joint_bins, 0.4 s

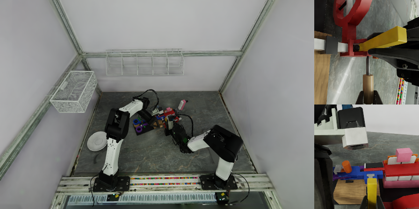R joints 46 106 35 53 21 10, 359 -24 97, 88 39 -29, 39 -92 -6, 9. L joints -21 130 101 -68 49 35, 335 38 83, -35 -69 -64, -64 -32 70, 12. Camera -114 58 871, 64 -2 -77, -2 -100 1

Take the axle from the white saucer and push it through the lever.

128 128 128 128 127 128 0 126 130 131 128 128 125 2
